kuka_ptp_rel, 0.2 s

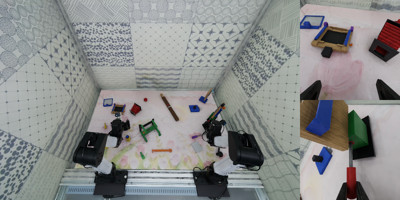R joints -12 93 21 39 3 51, 361 -381 41, 81 -21 -55, -56 -54 -63, 13. L joints -7 90 19 42 -10 -8, 368 290 53, 86 7 -51, 11 -99 5, 87. Camera -95 65 906, 62 1 -78, 1 -100 0

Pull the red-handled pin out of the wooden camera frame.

R: PTP_REL {A1 0.72, A2 -0.75, A3 -0.60, A4 -0.29, A5 0.61, A6 0.22}
R: GRIP(0.0)
